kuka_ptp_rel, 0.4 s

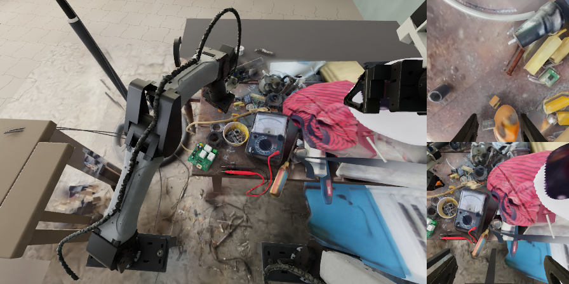R joints -12 77 98 -82 -6 -12, 279 -274 323, 49 0 -87, 1 -100 1, 93. L joints -24 150 133 -63 2 11, 493 3 16, 15 -11 -98, -58 -81 0, 46. Camera 61 -4 564, 45 5 -89, 6 -100 -2

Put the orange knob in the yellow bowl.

L: PTP_REL {A1 -0.02, A2 -0.65, A3 -1.21, A4 0.73, A5 0.05, A6 -0.02}
L: GRIP(42.5)
